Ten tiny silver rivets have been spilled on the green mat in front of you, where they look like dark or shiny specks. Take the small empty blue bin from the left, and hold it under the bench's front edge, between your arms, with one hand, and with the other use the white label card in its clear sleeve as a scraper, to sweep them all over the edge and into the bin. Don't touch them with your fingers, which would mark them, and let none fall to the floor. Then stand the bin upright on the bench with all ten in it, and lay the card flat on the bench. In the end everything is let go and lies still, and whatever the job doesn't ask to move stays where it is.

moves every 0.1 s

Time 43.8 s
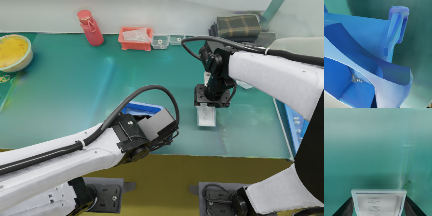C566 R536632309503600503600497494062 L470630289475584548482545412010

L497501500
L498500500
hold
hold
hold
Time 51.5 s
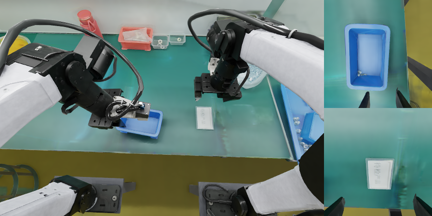C566 R536620309499600498600501495086 L469611288529596497484502401032

hold
hold
hold
hold
hold
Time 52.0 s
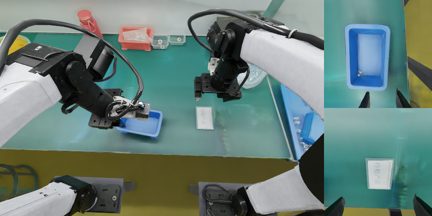C566 R536620309499600498600501495086 L469611288529596497484502401032

hold
hold
hold
hold
hold
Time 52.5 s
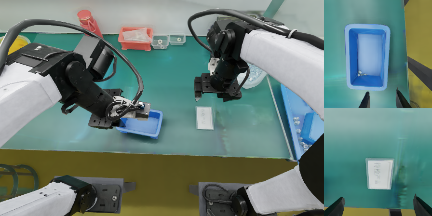C566 R536620309499600498600501495086 L469611288529596497484502401032

done
